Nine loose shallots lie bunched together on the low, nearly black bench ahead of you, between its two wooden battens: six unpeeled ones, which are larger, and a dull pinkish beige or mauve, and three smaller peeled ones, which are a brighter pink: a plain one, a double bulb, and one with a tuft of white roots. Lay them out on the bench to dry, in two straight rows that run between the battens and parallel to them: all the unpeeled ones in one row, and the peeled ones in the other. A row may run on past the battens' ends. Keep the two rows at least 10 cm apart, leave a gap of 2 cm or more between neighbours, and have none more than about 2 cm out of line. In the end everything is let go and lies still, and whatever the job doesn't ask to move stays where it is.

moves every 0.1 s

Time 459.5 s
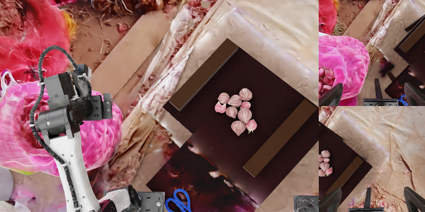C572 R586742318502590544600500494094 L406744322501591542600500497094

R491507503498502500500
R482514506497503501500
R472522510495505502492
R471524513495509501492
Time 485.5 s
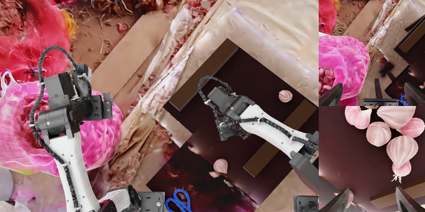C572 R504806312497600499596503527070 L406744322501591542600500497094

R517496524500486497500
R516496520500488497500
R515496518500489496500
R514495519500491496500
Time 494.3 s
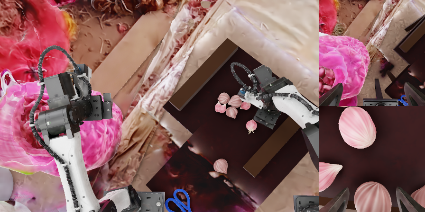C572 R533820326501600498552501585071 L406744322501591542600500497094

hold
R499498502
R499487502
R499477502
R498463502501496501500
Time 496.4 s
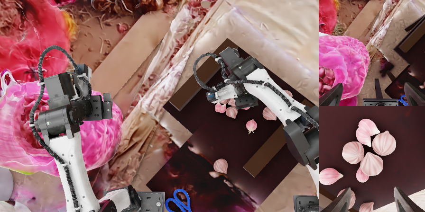C572 R510807339499600502481498598065 L406744322501591542600500497094

R489498494497489498500
R489498494497490498500
R490498493497490498500
R491498492497492498500
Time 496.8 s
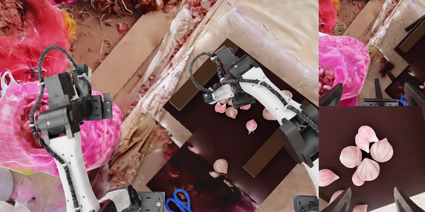C572 R507807340499600502473498596065 L406744322501591542600500497094

R494498491497494498500
R497497490497496498500
R498497491497497498500
R498497491497498498500
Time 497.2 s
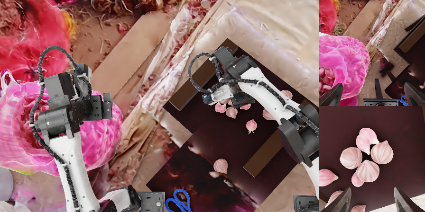C572 R506807340499600501470498595065 L406744322501591542600500497094

R498497491497498498500
R498498492497498498500
R499499494
R500500497
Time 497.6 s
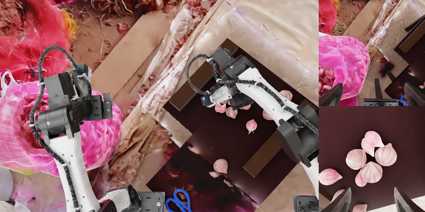C572 R506806338501600499468501595065 L406744322501591542600500497094

hold
hold
hold
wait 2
R499510501501500501495
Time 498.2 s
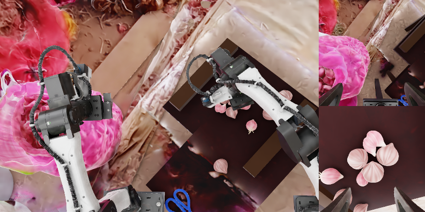C572 R506806338501600498468502595064 L406744322501591542600500497094

R499519501501500501495
R499520501
R498522502
R496521504
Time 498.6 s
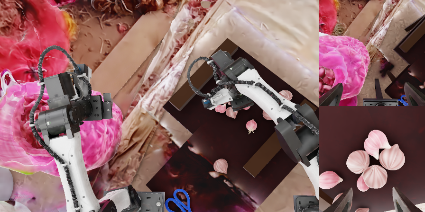C572 R506810337502600497468503595060 L406744322501591542600500497094

R497521504
R497521503
R497518503
R497516503
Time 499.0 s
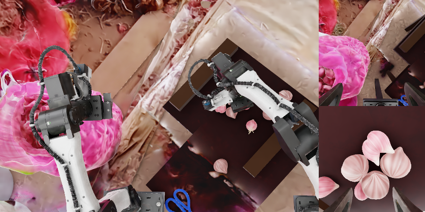C572 R506814337502600497468503595060 L406744322501591542600500497094

R497516503
R497516503
R497516502
R498512502
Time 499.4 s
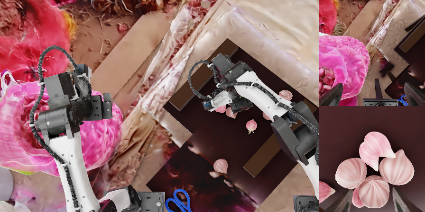C572 R506817337502600498468503595060 L406744322501591542600500497094

R498510502
R498507502
R498507502
R498507501
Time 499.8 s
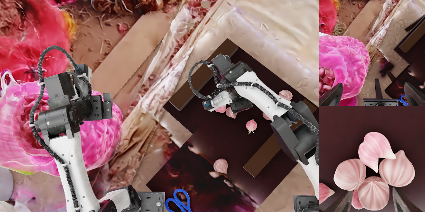C572 R506818337502600498468502595060 L406744322501591542600500497094

R498507501
R499506501
R499504501
R499502501501500500495
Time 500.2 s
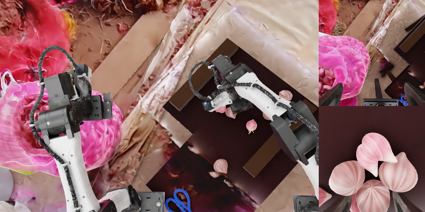C572 R506819338501600499468501595059 L406744322501591542600500497094

R499500500500500500495
R499500500500500500493
R499500500500500500493
R500500500500500500493
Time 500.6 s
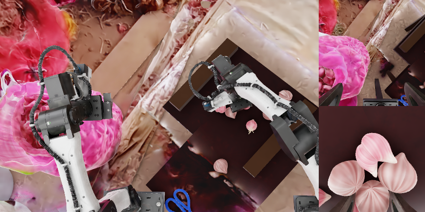C572 R506819338501600499468501595050 L406744322501591542600500497094

R500500500500501500493
R500500500500501500493
R500500500500500500493
R500500500500500500493
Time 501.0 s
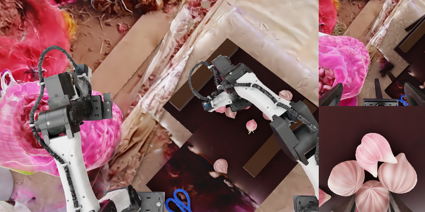C572 R506819338501600500468501595044 L406744322501591542600500497094

R500500500500500500495
R500500500500500500495
R500500500500500500506
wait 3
R500489500
R500479500
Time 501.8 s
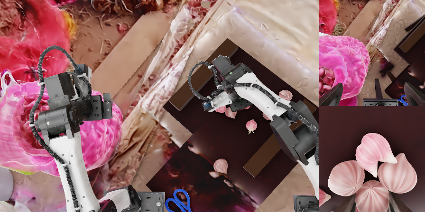C572 R506819338501600500468501595044 L406744322501591542600500497094

R500458499500504500500
R500438498500507500500
R495433481499513500500
R491436461499517499500
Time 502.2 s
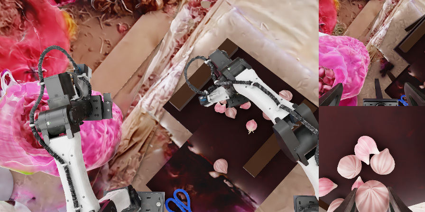C572 R504811339500600501472499596044 L406744322501591542600500497094

R490451447498518499500
R489464445499518499500
R493477448499519499500
R499484468499516499500
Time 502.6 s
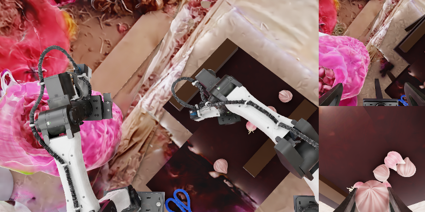C572 R497803321503600498486503599044 L406744322501591542600500497094

R497484471501517501500
R493482470502517502500
R489481463503518503500
R487479474504513504500
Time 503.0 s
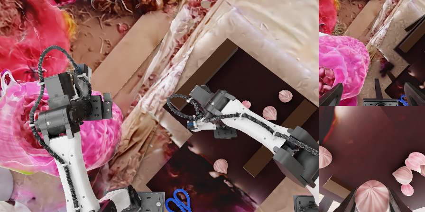C572 R495804310506600496498505600044 L406744322501591542600500497094

R486480475504514505500
R486482474504516505500
R485484467504518505500
R481483461504518505500
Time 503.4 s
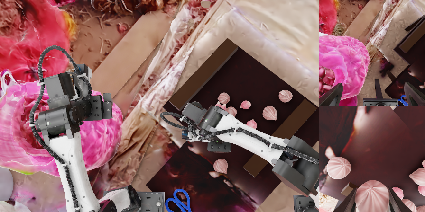C572 R491804299507600496509503600044 L406744322501591542600500497094

R480482461504519506500
R481482463504520506500
R482483464503521506500
R482484463503520505500
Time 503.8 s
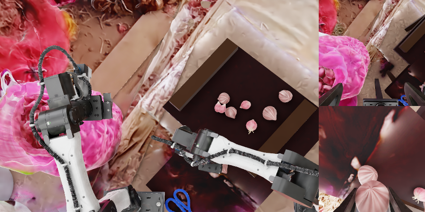C572 R485804285507600497522501597044 L406744322501591542600500497094

R481484462503520505500
R487484476502516505500
R488491478502517505500
R487498477502518506500
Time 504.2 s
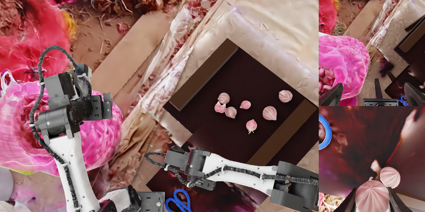C572 R481805275506600498534499594044 L406744322501591542600500497094

R486504473502518505500
R488501479501513505500
R490506490501512505500
R494512499501511504500
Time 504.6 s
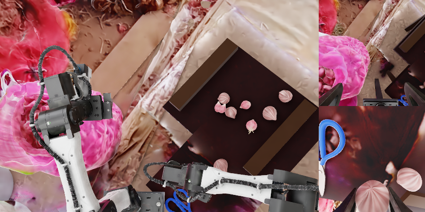C572 R478808267504600499543499590044 L406744322501591542600500497094

R497517502500511503500
R496516502500509502500
R495514502500508502500
R495508502500506503500
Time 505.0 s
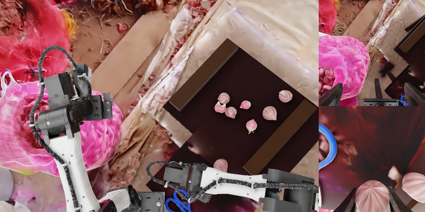C572 R478813267504600499549499587044 L406744322501591542600500497094

R497506503500504503500
R498505503500503502500
R498506503500503502500
R498507502500503502500
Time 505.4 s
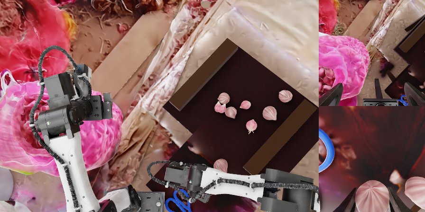C572 R478816267503600500550499586044 L406744322501591542600500497094

R499508502500503501500
R498506503
R498503503
R499500503
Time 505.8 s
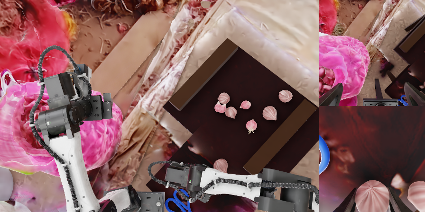C572 R478818268503600499551499586044 L406744322501591542600500497094

R499498502
R500498502
R500498502
R500498502
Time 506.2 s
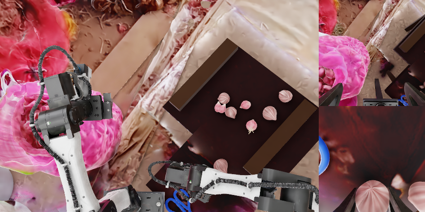C572 R478818268503600500551499586044 L406744322501591542600500497094

R499498501
R499497501
R499497500
R499498500
R499498500
R499498500
R500498500
R500498500
R499498500
R499497501
R499497501
R499497500
R499497500
R499497500
R499497500
R499497500
R499497500
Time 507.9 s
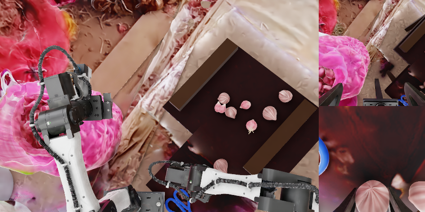C572 R478818268503600500552499585044 L406744322501591542600500497094

R499498501
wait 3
R500504500
R500507500
R500507500500500500526
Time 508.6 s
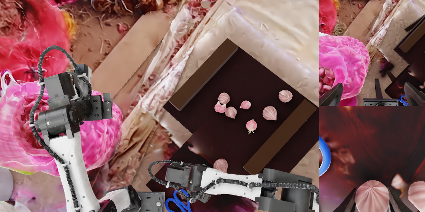C572 R478818268502600500552499585049 L406744322501591542600500497094

R501507500500500500526
R502507500500500499515
R502506500
R502506500
R502506500
R502495500
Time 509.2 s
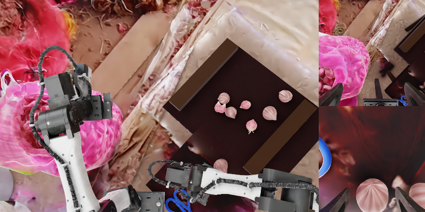C572 R477818268501600500552499585069 L406744322501591542600500497094

R502484500
R502463501
R502442501500501499500
R506440514500502500495
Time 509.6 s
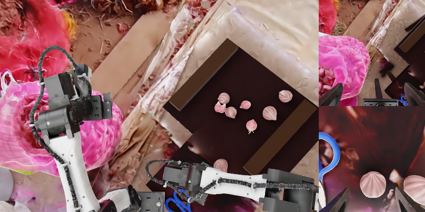C572 R476810268500600500552500585068 L406744322501591542600500497094

R515450525499504499495
R524468531499504495500
R527486534498503494500
R524494534499501495500
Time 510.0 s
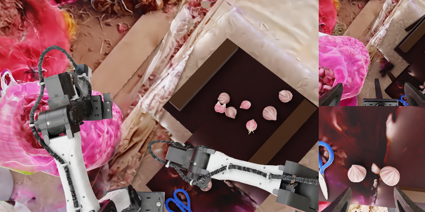C572 R480801279499600500558500581064 L406744322501591542600500497094

R522497536499500497500
R517497524499498497500
R516499524499498497495
R517501526499498497495
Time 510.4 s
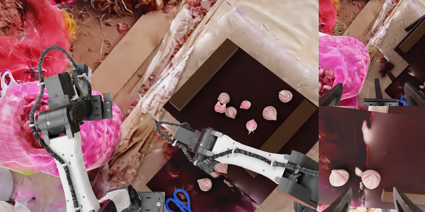C572 R484801290500600500560500580061 L406744322501591542600500497094

R519503533499499497495
R516503527
R514505527499499498500
R512507529499498498500
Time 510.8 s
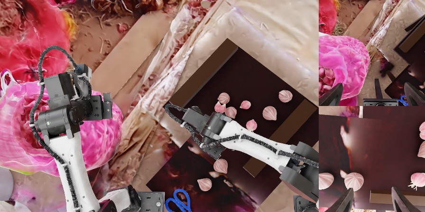C572 R490801300500600500563500578058 L406744322501591542600500497094

R513509536499499498500
R509509530
R509510530499499497500
R509511531499499498500
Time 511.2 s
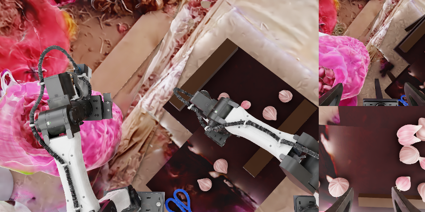C572 R494802310499600500565500576058 L406744322501591542600500497094

R510511534
R511511529498500497500
R509510525498499497500
R506509519498498497500
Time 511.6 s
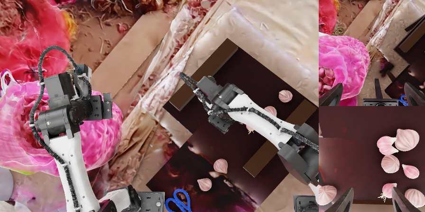C572 R497804320499600501566500575058 L406744322501591542600500497094

R507509515497498497500
R509509513497499497500
R508509510497499496500
R507508508497499496500
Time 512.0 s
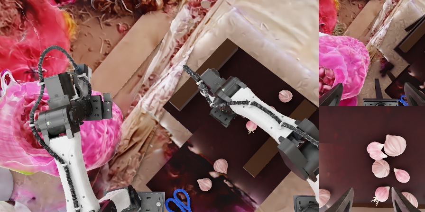C572 R498804325498600502567500574058 L406744322501591542600500497094

R506508507497499496500
R507509506496499496500
R508509506496499496500
R507509505496499496500
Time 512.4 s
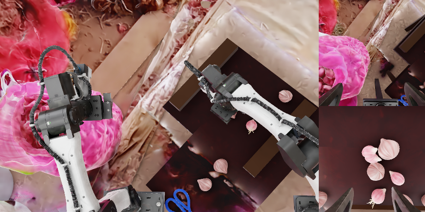C572 R499805328498600502567500574058 L406744322501591542600500497094

R506509502496499496500
R505508499496498496500
R504508498496498496500
R504508498496499496500
